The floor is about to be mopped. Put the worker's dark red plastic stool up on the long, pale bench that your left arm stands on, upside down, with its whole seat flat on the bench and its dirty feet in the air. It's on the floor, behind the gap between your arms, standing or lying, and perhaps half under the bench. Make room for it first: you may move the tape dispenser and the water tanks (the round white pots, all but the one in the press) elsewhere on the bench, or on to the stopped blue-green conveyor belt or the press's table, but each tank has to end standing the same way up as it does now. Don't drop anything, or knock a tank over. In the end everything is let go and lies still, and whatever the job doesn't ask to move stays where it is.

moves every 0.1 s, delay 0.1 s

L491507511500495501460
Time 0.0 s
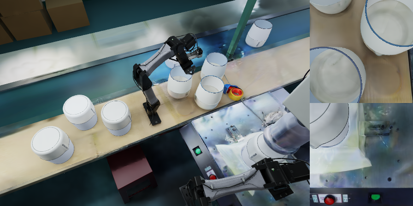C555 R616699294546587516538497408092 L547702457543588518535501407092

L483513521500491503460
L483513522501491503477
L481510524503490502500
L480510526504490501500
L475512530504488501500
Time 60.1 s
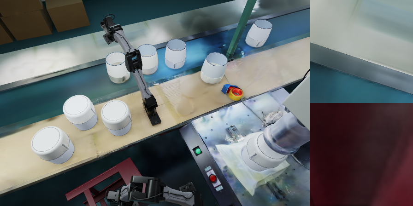C555 R457815279499600494438504579048 L406713545461571559576489563050

R471424483492510525490
R474415484490509524490
R469435489493505522490
R468434491492502522490
R470431492491499523490
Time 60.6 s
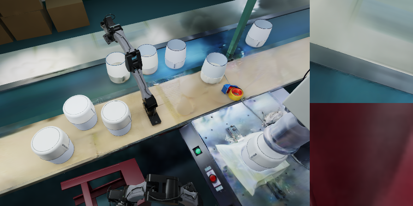C555 R457792274484598485449504586048 L406713545461571559576489563050

R475420493489498525490
R475433495491497522490
R470429498491497525490
R469430501493496527490
R469420501492494530490
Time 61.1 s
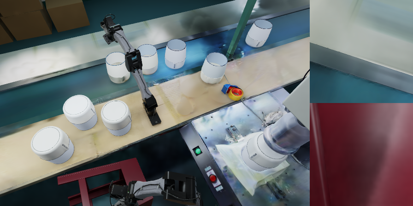C555 R459774272475594475451510586048 L406713545461571559576489563050

R466430499495493529490
R463445497497492528490
R461461497499492525490
R462469497499492523490
R462469498500493522490
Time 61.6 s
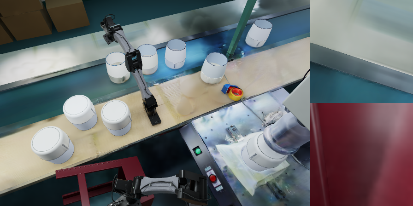C555 R461764272470591471451511586048 L406713545461571559576489563050

R461469499500493523490
R461470500501493523490
R461470501501494522490
R462471502502496521490
R463473503502498520490
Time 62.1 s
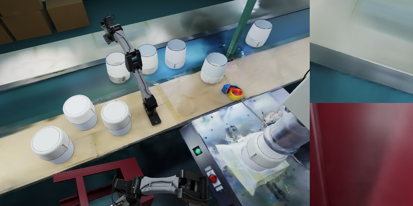C555 R459763271468589467446511583048 L406713545461571559576489563050

R466477504502500518490
R472483504502500515490
R478489504501501511490
R485494503501501508490
R490497502501501505490
